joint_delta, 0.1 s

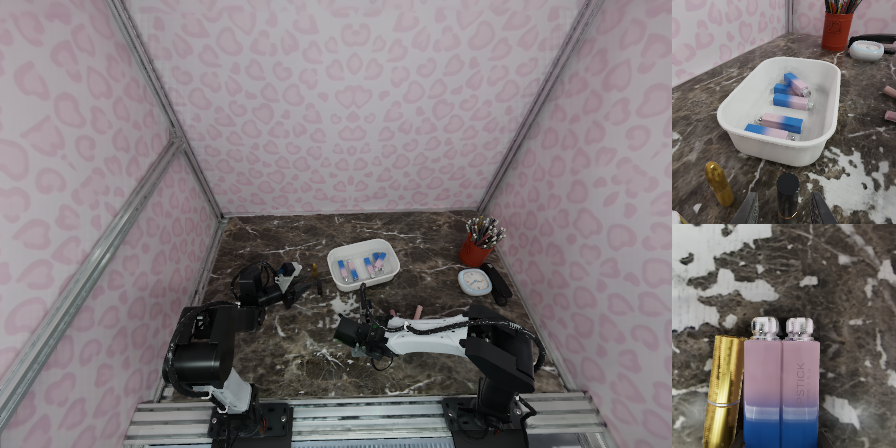R joints 66 105 60 -36 19 63, 189 -16 19, 34 0 -94, 2 -100 0, 38. L joints 0 94 29 39 58 24, 347 165 118, 48 -84 -24, -87 -50 0, 31. Camera -90 77 893, 66 -1 -75, -2 -100 -1

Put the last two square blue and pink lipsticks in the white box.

R500500500500500500495 L500500500500500500499
